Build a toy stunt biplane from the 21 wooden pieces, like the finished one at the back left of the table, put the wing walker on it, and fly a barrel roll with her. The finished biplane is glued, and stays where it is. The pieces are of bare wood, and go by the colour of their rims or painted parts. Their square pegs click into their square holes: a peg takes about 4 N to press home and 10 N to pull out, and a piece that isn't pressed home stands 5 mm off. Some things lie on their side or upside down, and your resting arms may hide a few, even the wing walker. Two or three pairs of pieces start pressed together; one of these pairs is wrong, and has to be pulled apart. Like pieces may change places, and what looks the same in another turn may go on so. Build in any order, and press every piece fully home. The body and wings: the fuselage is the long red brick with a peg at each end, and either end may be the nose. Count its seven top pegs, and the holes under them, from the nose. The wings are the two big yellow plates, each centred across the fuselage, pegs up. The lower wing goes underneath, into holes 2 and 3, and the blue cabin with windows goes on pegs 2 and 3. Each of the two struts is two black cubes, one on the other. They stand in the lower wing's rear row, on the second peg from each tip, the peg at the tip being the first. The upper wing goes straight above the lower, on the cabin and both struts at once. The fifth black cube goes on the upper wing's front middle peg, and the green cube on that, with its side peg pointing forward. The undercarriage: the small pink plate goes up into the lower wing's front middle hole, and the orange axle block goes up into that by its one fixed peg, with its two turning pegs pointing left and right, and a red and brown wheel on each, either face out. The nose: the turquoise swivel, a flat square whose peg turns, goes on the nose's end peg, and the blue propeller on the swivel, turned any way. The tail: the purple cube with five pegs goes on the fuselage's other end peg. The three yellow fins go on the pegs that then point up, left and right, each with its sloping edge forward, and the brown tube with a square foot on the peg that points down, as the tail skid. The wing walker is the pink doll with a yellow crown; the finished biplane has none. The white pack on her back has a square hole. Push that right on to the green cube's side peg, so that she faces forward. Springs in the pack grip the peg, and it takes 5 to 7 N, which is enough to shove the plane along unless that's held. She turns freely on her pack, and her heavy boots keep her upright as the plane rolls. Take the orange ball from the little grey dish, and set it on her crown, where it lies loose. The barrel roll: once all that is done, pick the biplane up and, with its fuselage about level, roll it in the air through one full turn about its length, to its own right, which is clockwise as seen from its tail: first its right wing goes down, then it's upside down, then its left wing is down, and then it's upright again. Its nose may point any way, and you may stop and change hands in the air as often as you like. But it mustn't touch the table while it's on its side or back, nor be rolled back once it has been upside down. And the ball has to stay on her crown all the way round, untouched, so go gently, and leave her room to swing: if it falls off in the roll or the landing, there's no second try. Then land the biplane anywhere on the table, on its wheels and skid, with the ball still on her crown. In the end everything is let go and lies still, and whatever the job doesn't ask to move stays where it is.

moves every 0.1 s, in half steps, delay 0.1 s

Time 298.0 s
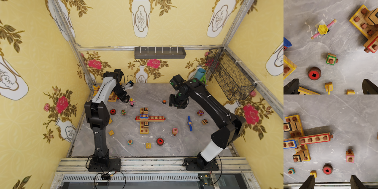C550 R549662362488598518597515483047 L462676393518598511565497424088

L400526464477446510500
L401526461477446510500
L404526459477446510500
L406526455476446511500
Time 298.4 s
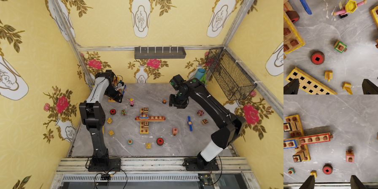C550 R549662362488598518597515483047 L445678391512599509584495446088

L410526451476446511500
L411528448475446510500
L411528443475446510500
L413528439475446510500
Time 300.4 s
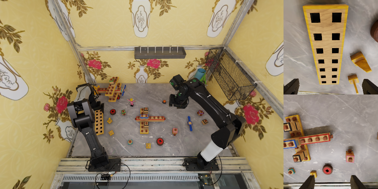C550 R549662362488598518597515483047 L410699373506598482598498521088

L497556467482498499500
L498552468482498499500
L498548468482498499500
L498542468482498499500
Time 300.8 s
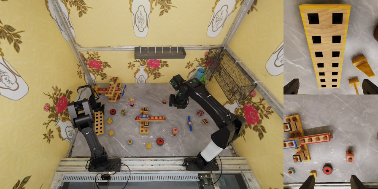C550 R549662362488598518597515483047 L410702373506598482598498521088

L497538467482498499500
L497536467482498499500
L498536466479498499500
L498536466479498499500
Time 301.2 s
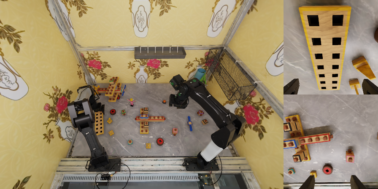C550 R549662362488598518597515483047 L410703373506598482598498521088

L498530468482498499500
L497518474487498500500
L499504486493498501500
L501498494
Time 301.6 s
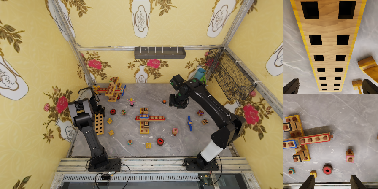C550 R549662362488598518597515483047 L410707369506597475598499522088

L502496496
hold
hold
hold
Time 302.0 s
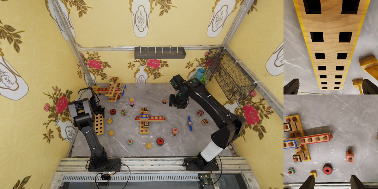C550 R549662362488598518597515483047 L410707369506596474597500522088

hold
L501498504
L501498504
L501500504
L501500504
L501500504
L500512500
L500524497
L502540493
L503550488
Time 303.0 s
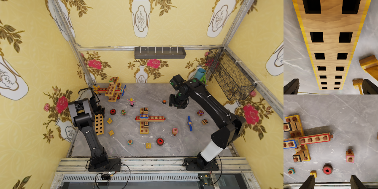C550 R549662362488598518597515483047 L410708368507596474597500523088

L502540493
L499536498
L498534501
L500536497
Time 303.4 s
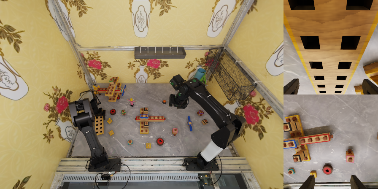C550 R549662362488598518597515483047 L411713367507596474597500523088

L501532494
L500530497
L499528496
L500520500
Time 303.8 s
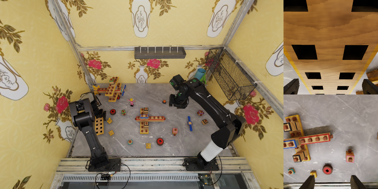C550 R549662362488598518597515483047 L411716366506596474597500523088

L498512504503500500500
L497508502503500500494
L498506501503500500494
L498506501503500500460
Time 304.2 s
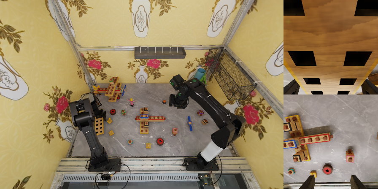C550 R549662362488598518597515483047 L411717366506596474597500523083

L499508498500500500460
L499508498500500500460
L499506498500500500460
L499506498500500500460
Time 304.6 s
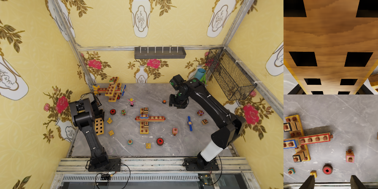C550 R549662362488598518597515483047 L411717366506596474597500523063

L499506498500500500460
L499506498
L499506498
L500506500
L500506500
L500506500
L499506498
L500506500
L500506500
L500506500
L500482503
L499460506503500500490
L498430507507500502490
L496402511511500504490
L496396511512500503490
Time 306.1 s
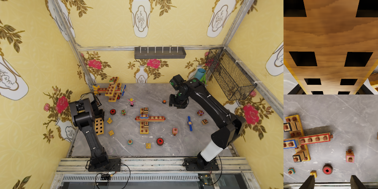C550 R549662362488598518597515483047 L411716367506596474597500523063

L499378511518500506490
L502370506521500507490
L502364503522502508490
L504386502518502506490
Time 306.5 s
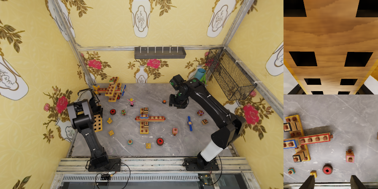C550 R550662362488598518597515483047 L410703369503598483597501523063

L521392501520500502490
L540396499520498499490
L556388499523496497490
L548402503520498497490
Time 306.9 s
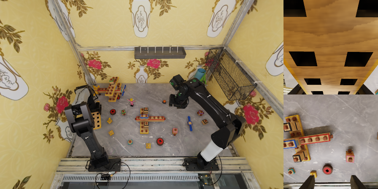C550 R550662362488598518597515483047 L412693369502599490597501524063

L565414505518496491490
L578428502514494486490
L594434500514492482490
L578436499514494486490
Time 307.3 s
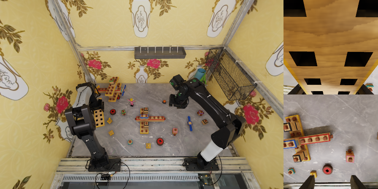C550 R550662362488598518597515483047 L419687370505600494597496525063

L580438495513492484490
L585444491509490483490
L598448489505490478490
L583452488505492481490
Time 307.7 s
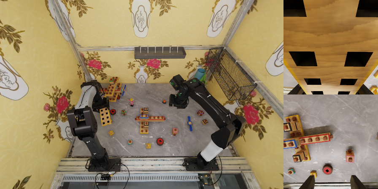C550 R550662362488598518597515483047 L432683371513599497596488527063

R485496497505494493540 L583454483504492479490
R469490494510488490540 L587454477503490478490
R457486491514482486522 L600452475501490476490
R465486494513486490500 L582454478501492479490
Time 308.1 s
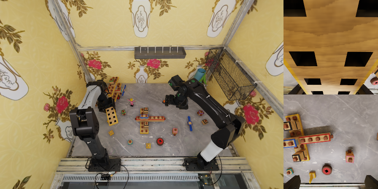C550 R546661361490597520599512489087 L444682370521598496593481530063

R471488495513488487500 L583454476500492477490
R469488496516488485500 L586456470497492477490
R459486494520484484500 L597456464493492475490
R468488495516488488500 L582456468497494480490
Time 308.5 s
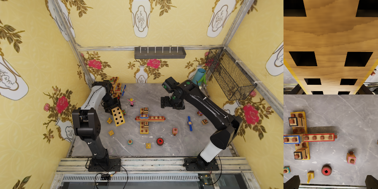C550 R541660359494597525600508497088 L454682368528596494591476533063

R470486498517488489500 L580456465495492478490
R468486498520488490500 L580458460493490478490
R457484493523486487500 L592458455490490475490
R462488494518488491500 L578458464494494477490
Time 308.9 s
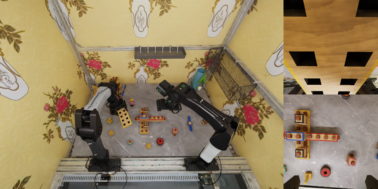C550 R534659356497595532600501508088 L467681363536593488588471538063

R463488496520490490500 L577462462493494478490
R465490494521488488500 L579466458490492477490
R456490489524486489500 L588470451487492474490
R463492491519488492500 L575466459493494478490
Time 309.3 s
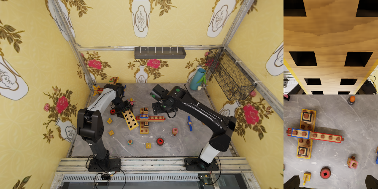C550 R528658353499592539598495516088 L477683358542589481585469542063

R460494488521488491500 L569476461491494479490
R452498482524484489500 L566486461491494479490
R451502480524484489500 L561490462491494479490
R444510471527482489500 L551496468494496482490
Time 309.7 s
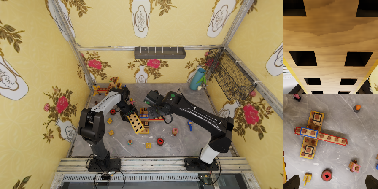C550 R520657348497588547596489526088 L486687351546585474583469547063

R445516469530482486500 L539496482499496483490
R455514475527486489500 L528490490503496485490
R452520469528484490500 L523478497506498485490
R454526468529486492500 L521464501507500487490
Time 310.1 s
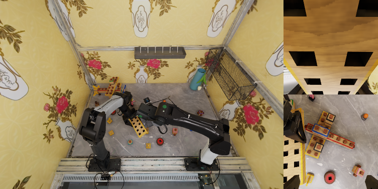C550 R513660342496584555592482535088 L488692349549583472581469549063

R458528469527486492500 L520458499509502488490
R453528460529484495500 L518458496507502489490
R455532459530484496500 L518458496506502488490
R462534459529484495500 L518458496506502488490
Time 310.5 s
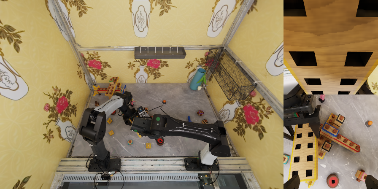C550 R506666334493577564586472543088 L488692350549583473581468549063

R465530462529484498500 L518458496504502489490
R471524470527488499500 L515462496505500491490
R476520476526490500500 L510470497505500493490
R480516481521492501500 L505482496
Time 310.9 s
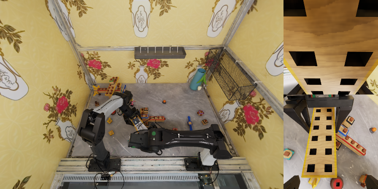C550 R502671327489571569581466548088 L490688349552582475580463548063

R484512487518494501500 L502494499
R491510502514498502500
R493508511511500501500 L500504500
R494510518510500500500 L500506500
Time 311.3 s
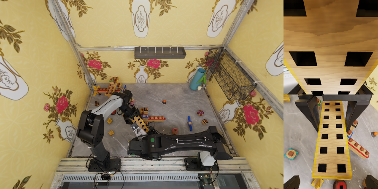C550 R499674324485567572580464549088 L491686349553581476579462548063

R495510519509500498500 L500506500
R497512522508500497500 L498506501
R499512524508502497500 L498506501
R501510520508502497500 L498504501
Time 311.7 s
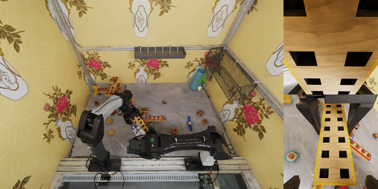C550 R498675326484567573580465549088 L491686349553581476579462548063

R501508512506500498500 L498504501
R503506508506500498500 L498504501
R503504508506500498500 L498504501
R503500508506500498500 L500504500
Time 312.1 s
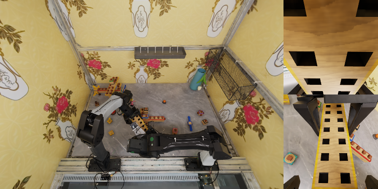C550 R498676327484566573579465549088 L491686349553581476579462548063

R503500508506502498500 L498504501
R505500506505502496500 L498504501
R504498505 L498504501
R502500503
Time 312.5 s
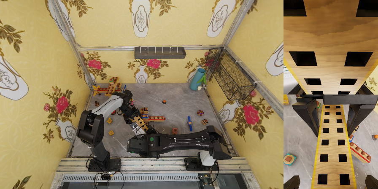C550 R498676328485565574579463549088 L491686349553581476579462548063

hold
hold
hold
hold
